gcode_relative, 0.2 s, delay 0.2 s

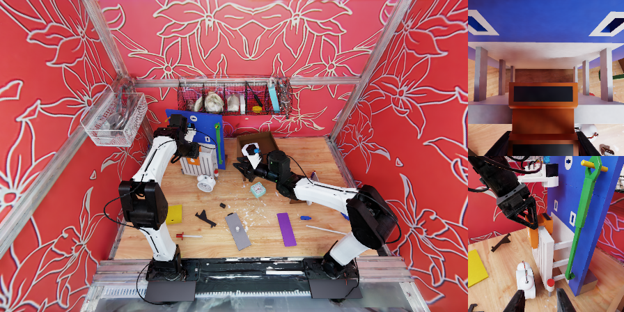R 344 49 256, 51 85 -16, 86 -51 0, 29. L 432 260 219, 46 -10 -88, -20 -98 1, 54. Camera -153 63 862, 66 0 -75, -1 -100 -1

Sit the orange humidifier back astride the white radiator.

T1 G91 G1 X0.0 Y0.0 Z0.0 A0.0 B0.0 C0.0 S29.9
T2 G91 G1 X-1.2 Y0.4 Z-3.6 A0.3 B0.6 C0.0 S13.4
